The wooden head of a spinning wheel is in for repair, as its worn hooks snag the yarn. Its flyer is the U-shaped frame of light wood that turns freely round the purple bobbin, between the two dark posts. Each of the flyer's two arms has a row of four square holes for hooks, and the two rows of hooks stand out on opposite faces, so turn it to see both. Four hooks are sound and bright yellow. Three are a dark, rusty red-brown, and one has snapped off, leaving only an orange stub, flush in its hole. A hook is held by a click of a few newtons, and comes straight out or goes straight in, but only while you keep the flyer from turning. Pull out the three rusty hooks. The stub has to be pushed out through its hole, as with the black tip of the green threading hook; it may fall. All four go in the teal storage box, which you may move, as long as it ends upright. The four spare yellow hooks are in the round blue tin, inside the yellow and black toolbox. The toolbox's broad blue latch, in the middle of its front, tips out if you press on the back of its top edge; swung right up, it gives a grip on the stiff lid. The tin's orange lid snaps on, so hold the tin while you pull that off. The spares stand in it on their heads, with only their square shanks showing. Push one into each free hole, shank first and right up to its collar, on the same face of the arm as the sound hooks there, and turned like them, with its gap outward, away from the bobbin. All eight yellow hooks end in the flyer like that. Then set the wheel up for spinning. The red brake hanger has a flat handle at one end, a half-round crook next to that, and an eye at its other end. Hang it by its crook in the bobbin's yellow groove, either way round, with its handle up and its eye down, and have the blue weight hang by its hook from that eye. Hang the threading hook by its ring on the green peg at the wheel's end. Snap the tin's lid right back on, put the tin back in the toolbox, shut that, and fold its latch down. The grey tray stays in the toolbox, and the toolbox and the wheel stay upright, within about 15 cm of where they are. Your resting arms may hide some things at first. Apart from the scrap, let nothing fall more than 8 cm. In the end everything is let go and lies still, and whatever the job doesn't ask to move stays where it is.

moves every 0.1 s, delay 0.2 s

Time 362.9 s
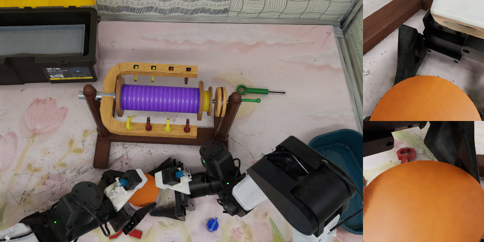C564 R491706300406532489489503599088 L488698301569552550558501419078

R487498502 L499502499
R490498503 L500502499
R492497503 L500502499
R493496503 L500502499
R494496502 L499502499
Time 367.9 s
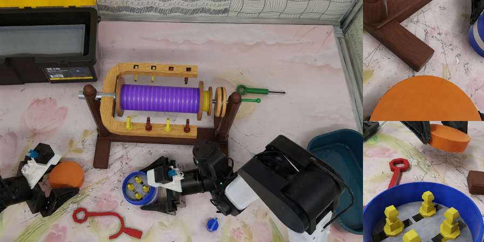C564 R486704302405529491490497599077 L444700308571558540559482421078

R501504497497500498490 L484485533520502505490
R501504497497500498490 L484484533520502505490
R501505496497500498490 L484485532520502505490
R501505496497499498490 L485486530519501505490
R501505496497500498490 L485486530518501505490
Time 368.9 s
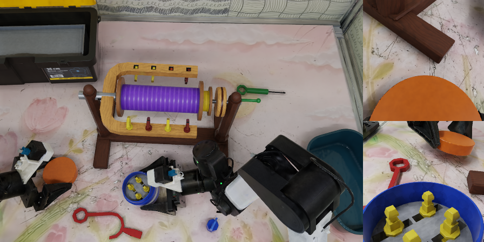C564 R486704302405529491490497599077 L439703312572556540557484420078

R501505496497500498490 L490483525516500505490
R501505496497500498490 L491484523515500504490
R501505496497500498490 L493487518512500504490
R501505496497499498490 L495491512509500503490
R501505496497500498490 L497495507505500502490
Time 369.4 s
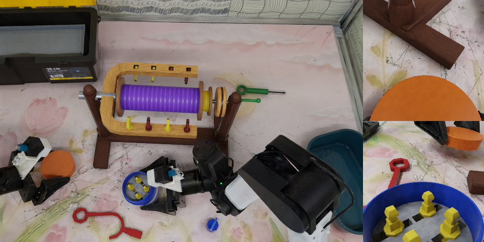C564 R486704302405529491490497599077 L437701316571554545557492419078

R501505496497500498490 L498498503
R502505496497500498490 L499500501
R501504497497500498490
R501504497497499498490
R501504497498500498490
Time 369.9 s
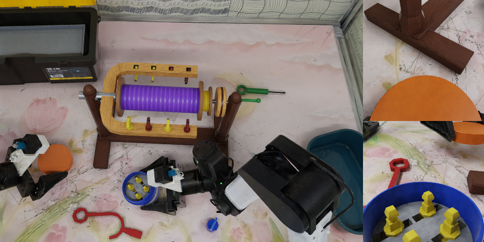C564 R486704302405529491490497599077 L436699319570553548557499418078

R502502496497499498490 L501506499
R502499495497499498490 L501512499
R502496495497499498490 L501518499
R502494495 L502523496
R504493493499498499490 L503522494
R505494492500496500490 L503519494
R505494491501495501490 L503516495
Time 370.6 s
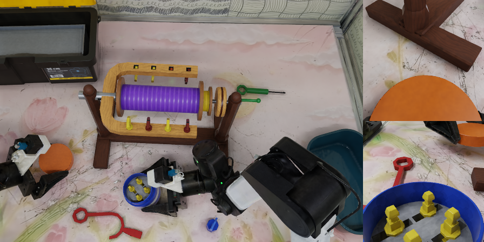C564 R487704301406531489489501599077 L436702320570553549558500418078

R505493491502495502490 L503516494
R507493491502495502490 L503516493
R507493491502495502490 L503515493497500499490
R507493492502495502490 L503514493497500499490
R507493493502495502490 L503514493497500499490
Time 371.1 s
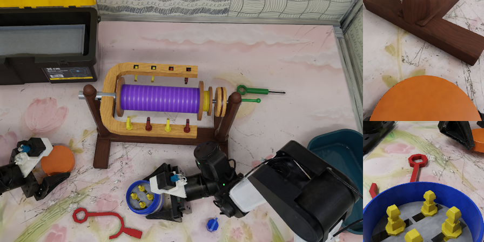C564 R489704296407532483483502598077 L436706320569552549558501418078

R506495495502496503490 L504512492497500499490
R505498497502497503490 L504510492497500499490
R505499499503497503490 L504509491497500499490
R503502502503499502490 L504508491496500498490
R502505504503500502490 L504509491496500498490
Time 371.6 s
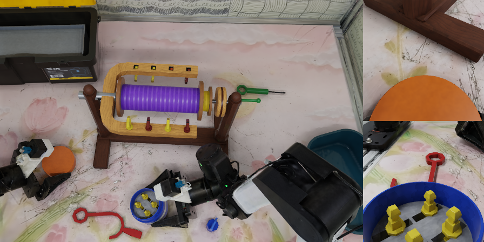C564 R491704292408531476476503597077 L435708321569552550558502418078

R501505505 L503507492496500498490
R500505505 L502504495
R500504505 L501504496
R500504505 L501504496
R500504505501503499490 L500504496
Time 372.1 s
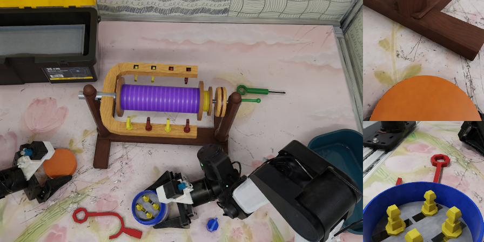C564 R492704291408529474473501596077 L436709319570552549557500418078

R500504505501503499490 L500504497
R500504505501503499490 L500504497497500501490
R500504505501502499490 L500504497497500501490
R500504505501502499490 L500503497
R500504505501503499490 L500503498
R500504506501503499490 L500503498
R500504506501503499490 L500503498
R500504506501503499490 L499503498
R500504506502503499490 L499503498
R500504506501503499490 L499503498
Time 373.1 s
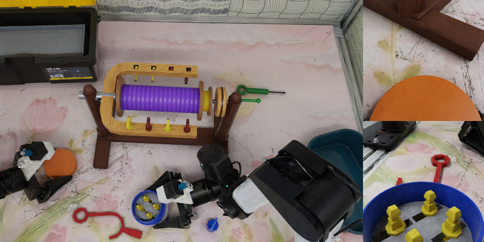C564 R492704291408529474473501596077 L436709319570551549557500418078

R500504506501503499490 L500503498
R500504506501503499490 L500502498
R500504506501503499490 L500502498
R500504506502503499490 L499502498
R500504506502503499490 L500502499
R500504506501503499490 L500502498
R500504506501503499490 L500502498
R500504505501503499490 L499502499
R500504505501503499490 L500502499
R500504505501503499490 L500502499
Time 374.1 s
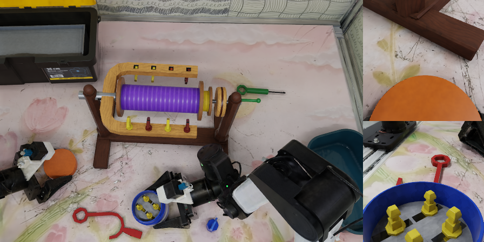C564 R492704291408528473473501596077 L436709319571551549557500418078

R500504505501503498514 L500502499
R500504505501503498512 L499502499
R500504505501503498511 L499502499
R496494508503501502500 L499502499
R496493509502502502500 L500502499
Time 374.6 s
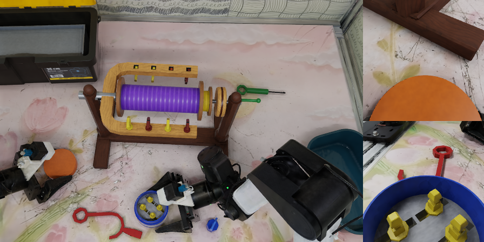C564 R493707290409531474474503596086 L436709319571551549557500418078

R496493509502502502500 L500502499
R496493508502502502500 L500502499
R496493508502502502500 L500502499
R496483508502501502500 L500502499
R497473507502501503500 L500502499
R499460506503500503500 L499502499
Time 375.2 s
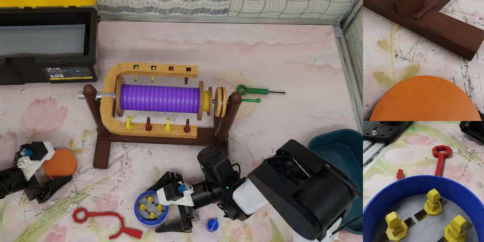C564 R493707291409532475474503597087 L436709319571551549557500418078

R501449504505499505500 L499502499
R499446502506504504500 L499502499
R497451500505509502500 L500502499
R496463497503515499500 L500502498
R495473493502519497500 L500502499
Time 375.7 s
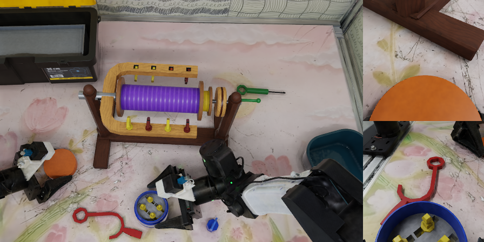C564 R493696292409535479481507598087 L436709319571551549557500418078

R494478495502522496500 L500502499
R493476500503524496500 L500502498
R493475504503526497500 L500502499
R494476504503526497500 L500502499
R495480504502527496500 L500502499
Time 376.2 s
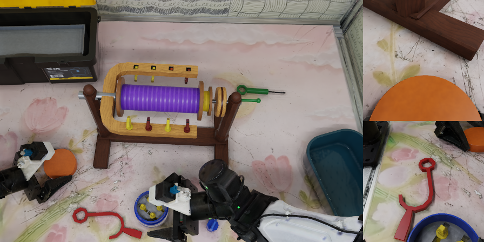C564 R492691287412547500506511599087 L436709319571551549557500418078

R496482504502527496500 L499502499
R494480506503528497500 L499502499
R491475508504528499500 L500502499
R490473508504528501500 L500502498
R490474508504528501500 L500502498
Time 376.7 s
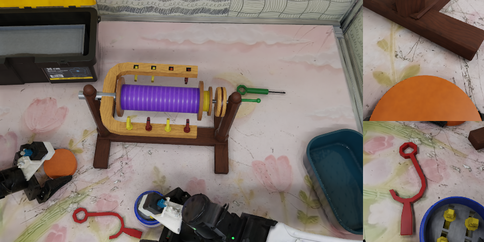C564 R492692282425562523537510592087 L436709319571551549557500418078

R491480507503528500500 L500502499
R491485505502528499500 L500502498
R492485506502521502500 L500502498
R492485505502519503500 L500502499
R492485504502518504500 L500502499
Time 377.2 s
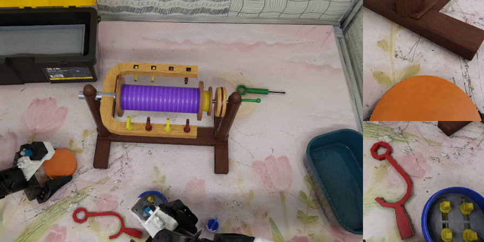C564 R491692281444570545565502576087 L436709319571551549557500418078

R488484500501516504500 L500502499
R487485498501516504500 L500502499
R488487498500517503500 L500502499
R489488498500515503500 L499502499
R490487500501510505500 L499502499
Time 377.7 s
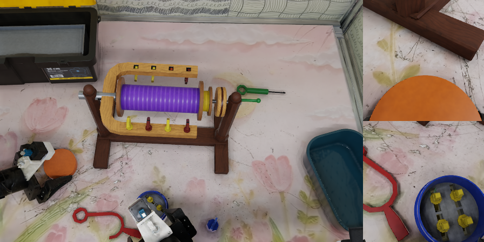C564 R491693280461573556580497560087 L436709319571551549557500418078

R492487501501505506500 L500502499
R490486502501502507500 L500502498
R487485501501500507500 L500502499
R485484500502498508500 L500502499
R484484500502498508500 L500502499
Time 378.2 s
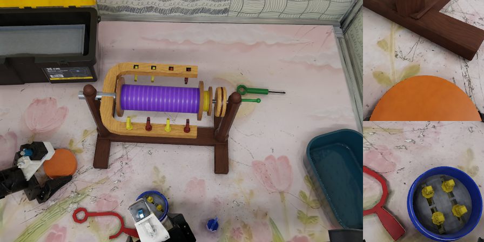C564 R492694280471575560587494550087 L436709319571551549557500418078

R485485500501498507500 L500502499
R487487500501498507500 L499502499
R491490500501498505500 L500502499
R496494499501498503500 L500502499
R499496499 L500502498
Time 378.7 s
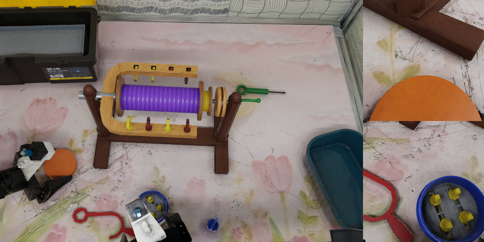C564 R489691280467573560587498550087 L436709319571551549557500418078

L499502499
R502502500 L499502499
R503503500 L500502499
R503503500 L500502499
R503503500 L500502499
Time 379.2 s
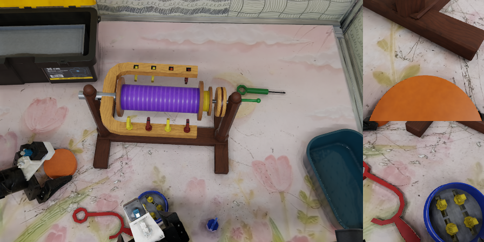C564 R488689280464571560586500551087 L436709319571551549557500418078

R503503500 L500502499
R502503500 L500502499
R501502500 L500502499
L499502499
L499502499
R502488508499506499460 L499502499499499500514
R503476517498511499460 L500502499499499500511
R501474517498511500460 L500502499499499500510
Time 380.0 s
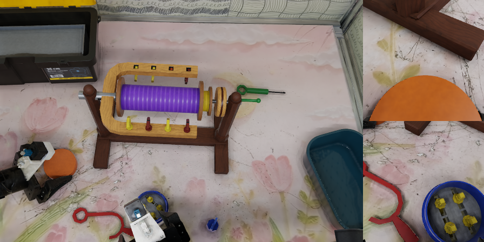C564 R488690280465571560586500551078 L436709319571551549557500418078

R503470522498513500478 L498502501
R508471523498515497487 L498502501
R509467525498516497500 L498502501
R508474521498514497500 L497499501
R510488515498512494500 L497495500
